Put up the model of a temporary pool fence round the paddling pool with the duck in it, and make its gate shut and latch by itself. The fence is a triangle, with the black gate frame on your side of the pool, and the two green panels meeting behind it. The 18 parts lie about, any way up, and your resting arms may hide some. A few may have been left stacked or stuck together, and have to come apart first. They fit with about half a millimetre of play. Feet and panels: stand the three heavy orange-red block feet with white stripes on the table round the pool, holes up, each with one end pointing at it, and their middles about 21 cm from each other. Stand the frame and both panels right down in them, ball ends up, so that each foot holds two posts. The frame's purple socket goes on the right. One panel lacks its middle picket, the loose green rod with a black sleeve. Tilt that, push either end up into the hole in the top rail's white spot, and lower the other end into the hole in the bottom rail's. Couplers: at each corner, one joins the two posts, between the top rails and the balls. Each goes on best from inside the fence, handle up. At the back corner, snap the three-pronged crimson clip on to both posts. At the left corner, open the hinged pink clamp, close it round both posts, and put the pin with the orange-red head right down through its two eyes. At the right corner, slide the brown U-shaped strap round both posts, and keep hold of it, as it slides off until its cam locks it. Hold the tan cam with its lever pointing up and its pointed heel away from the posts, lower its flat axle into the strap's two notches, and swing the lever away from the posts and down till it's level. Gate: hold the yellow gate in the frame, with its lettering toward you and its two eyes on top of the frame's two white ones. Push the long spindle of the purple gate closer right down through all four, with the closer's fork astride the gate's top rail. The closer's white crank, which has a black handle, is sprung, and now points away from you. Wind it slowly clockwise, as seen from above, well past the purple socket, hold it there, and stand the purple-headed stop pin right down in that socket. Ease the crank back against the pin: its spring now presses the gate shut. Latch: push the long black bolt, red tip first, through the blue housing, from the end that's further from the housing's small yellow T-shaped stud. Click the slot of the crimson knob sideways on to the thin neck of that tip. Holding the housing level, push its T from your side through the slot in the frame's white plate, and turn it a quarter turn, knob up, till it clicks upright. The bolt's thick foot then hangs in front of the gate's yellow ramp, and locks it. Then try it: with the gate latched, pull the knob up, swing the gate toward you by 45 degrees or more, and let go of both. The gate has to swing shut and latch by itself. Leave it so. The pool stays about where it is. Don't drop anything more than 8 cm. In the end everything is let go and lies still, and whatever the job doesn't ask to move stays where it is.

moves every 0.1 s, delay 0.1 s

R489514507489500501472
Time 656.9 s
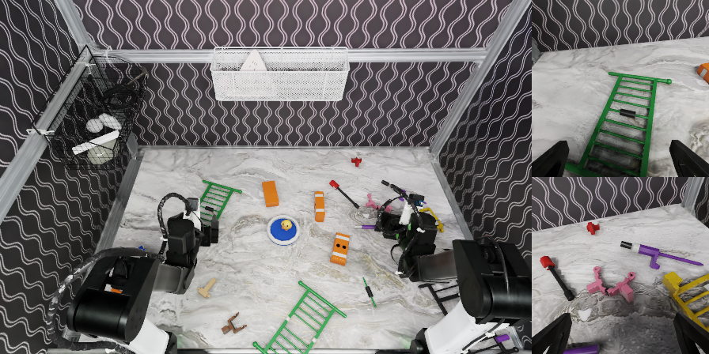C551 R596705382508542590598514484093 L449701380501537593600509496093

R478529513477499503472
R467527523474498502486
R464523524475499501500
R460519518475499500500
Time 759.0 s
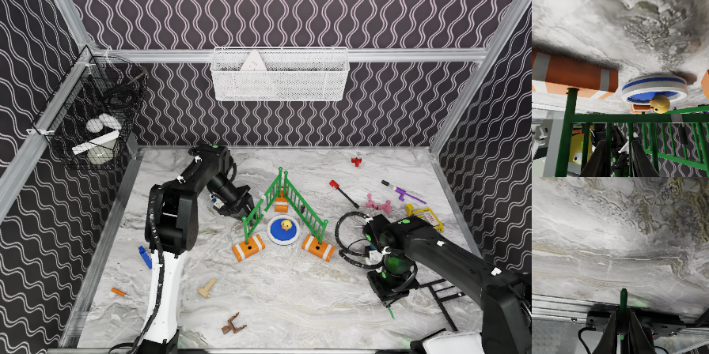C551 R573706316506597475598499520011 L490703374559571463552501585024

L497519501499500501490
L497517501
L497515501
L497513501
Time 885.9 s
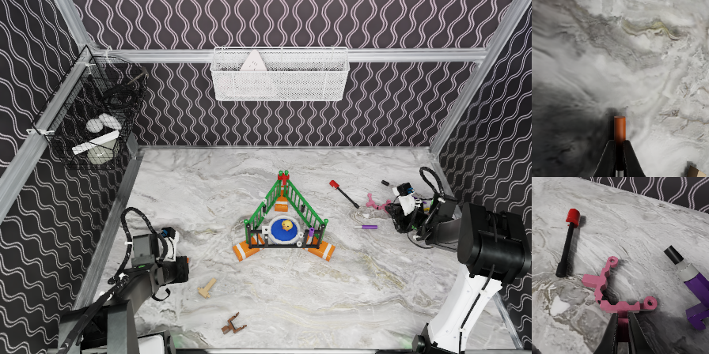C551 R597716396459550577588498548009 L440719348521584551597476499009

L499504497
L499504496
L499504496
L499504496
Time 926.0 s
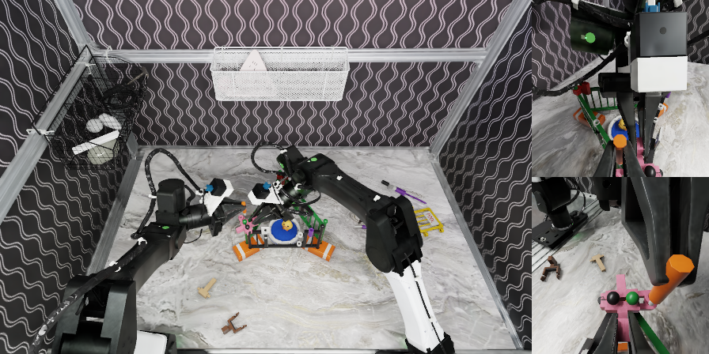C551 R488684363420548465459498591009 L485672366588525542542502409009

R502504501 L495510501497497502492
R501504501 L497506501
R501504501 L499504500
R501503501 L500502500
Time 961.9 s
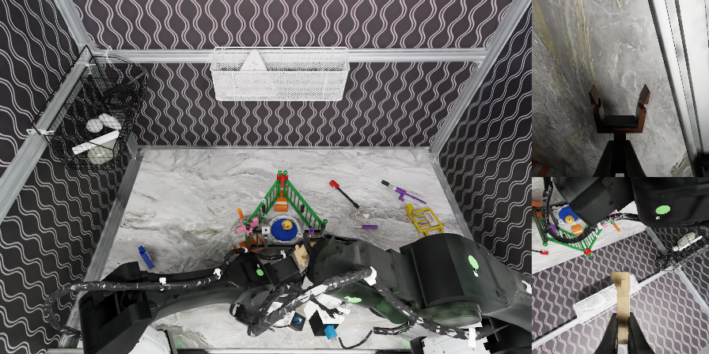C551 R515622315457559569414451488009 L493712308503600502454504411009

L499512499499507503491
L497508498499505503491
L499504499499503502491
L499503499500503502491
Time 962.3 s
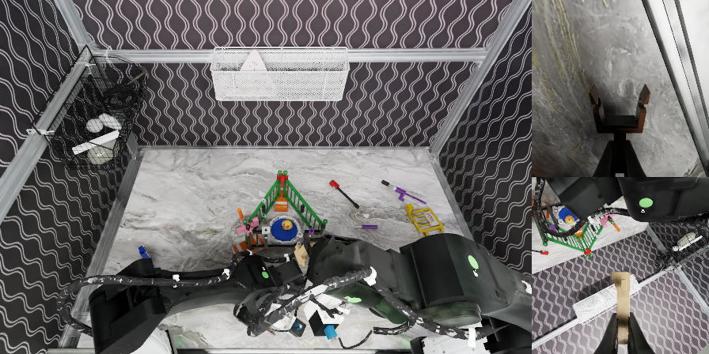C551 R515622315457559569414451488009 L493714308502600502451503413009

L499503499500502502491
L498503499499502502491
L498503499
L499502499
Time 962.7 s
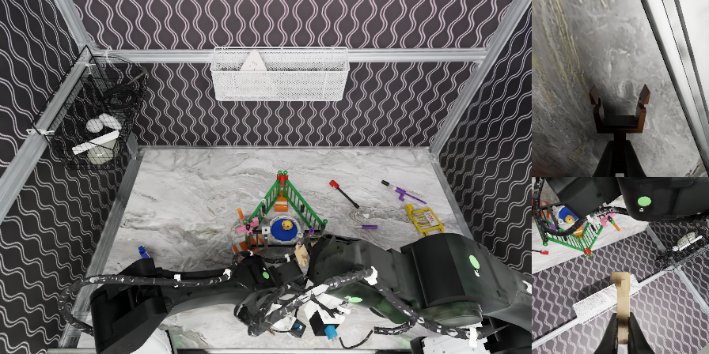C551 R516622315457559569414451488009 L493715308502600502449503414009

hold
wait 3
L500502501501499501491
L501505501
L502507502
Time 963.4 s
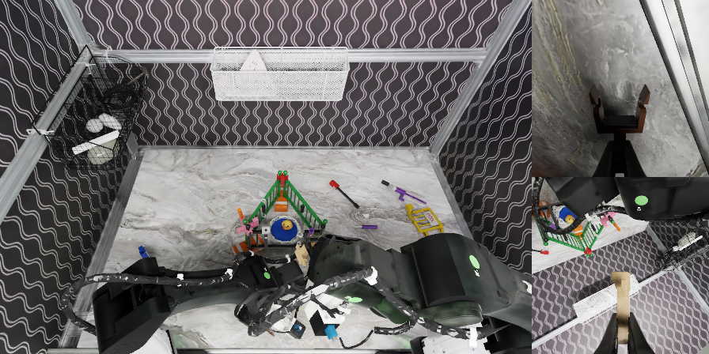C551 R516622315457559569413451488009 L493716308500600502448502414009

L502508501
L501509501501499501491
L499509500
L499507500
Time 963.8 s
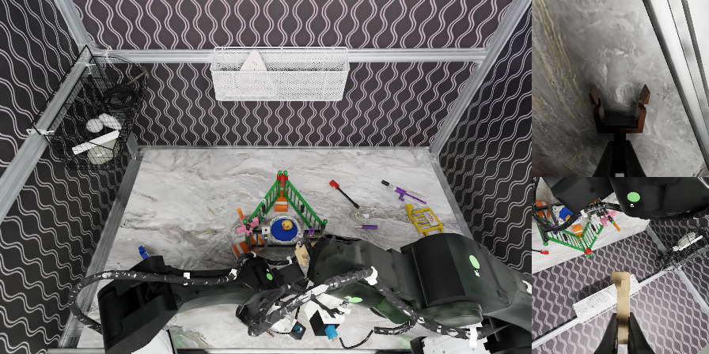C551 R516622315457559569413451488009 L493718308499600501448500415009

L499504501
L501502501
L501502501
hold
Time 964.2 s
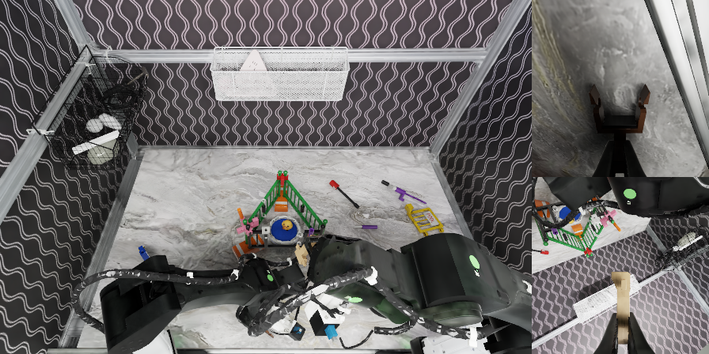C551 R516622315457559569413451488009 L493719308498600501448500415009

hold
hold
L500501500501498500515
L500501500501499500515
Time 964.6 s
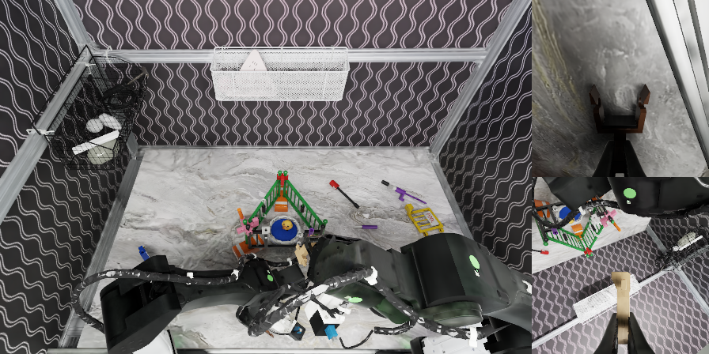C551 R516622315457559569413451488009 L493719308499600502449501414010

L500501501501499500512
hold
hold
hold
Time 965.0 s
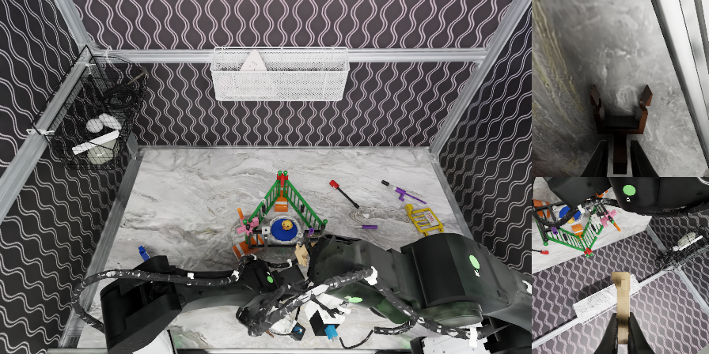C551 R516622315457559569413451488009 L493719308499600503449502414023

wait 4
L491490494496501504517
L482480488494501508517
L490469480487507503509
L501460473480512495500
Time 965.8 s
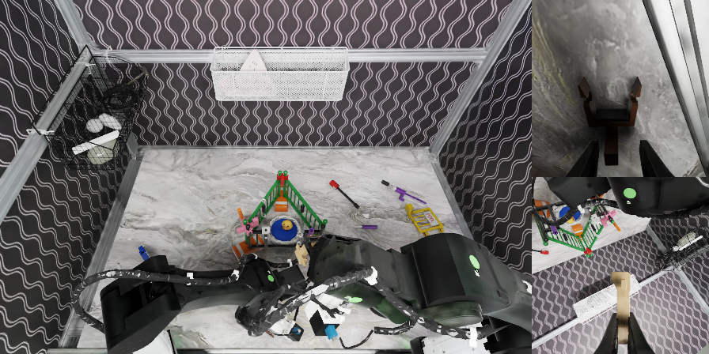C551 R516622315457559569413451488009 L490717307494600500449497414039

L501460474472512487500
L494463476465511483500
L490464479461509476500
L494459477459509468500
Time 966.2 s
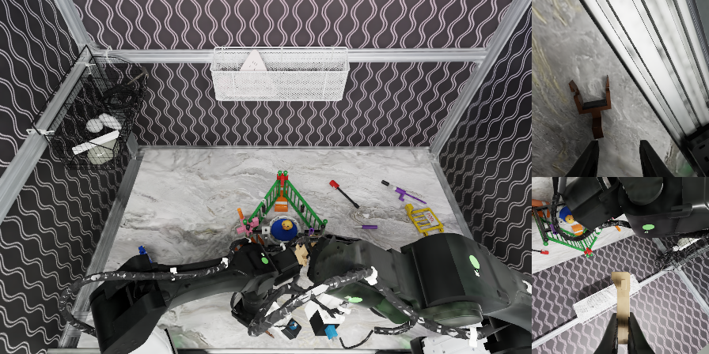C551 R516622315457559569413451488009 L489707303503596472442479421039

L508453495470507452500
L519448513481503439500
L518467535496497438500
L513487547505493441500
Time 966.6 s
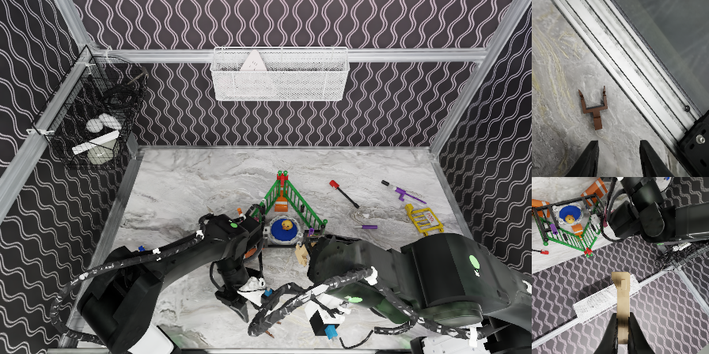C551 R516622315457559569413451488009 L489698309544576452438488423039

L502518532503489457500
L495539516497487470500
L496535493493492481500
L501522484493496487500
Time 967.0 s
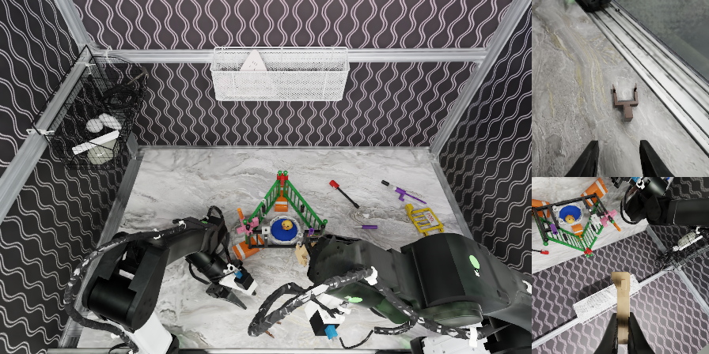C551 R516622315457559569413451488009 L486708314568559457447499415039

L506504491498499489500
L507496497500499491500
L506493500500499493500
L505493499499499494500
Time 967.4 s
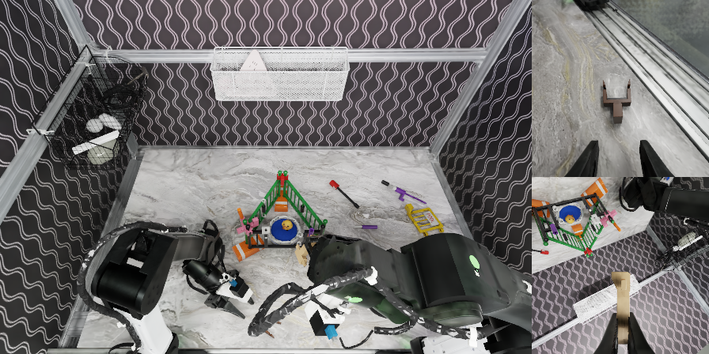C551 R516622315457559569413451488009 L486713312572554456449499414039

L504493498499499494500
L504493498499499494500
L504494497499499495500
L502496498499499497500
